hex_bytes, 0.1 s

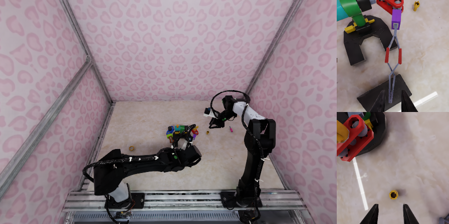R 276 772 549, -50 86 4, 30 14 94, 32. L 93 756 342, 28 76 59, 91 -2 -41, 22. Camera 872, -1 75 66, 100 1 0

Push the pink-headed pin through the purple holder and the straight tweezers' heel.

7928577F77A47C98BEA927FF8027FC800800800C33
